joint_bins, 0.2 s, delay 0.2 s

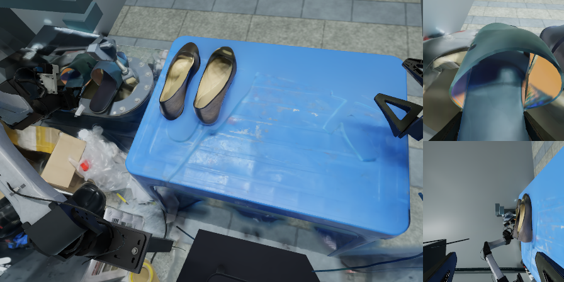R joints -4 100 31 68 -61 90, 374 -188 317, 54 84 -1, -2 0 -100, 91. L joints 54 151 84 23 41 32, 409 683 46, 84 5 -54, 6 -100 1, 65. Camera 59 -2 708, 35 22 -91, 25 -96 -13

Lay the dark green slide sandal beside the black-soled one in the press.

128 128 128 128 128 128 255 128 127 128 130 128 128 88
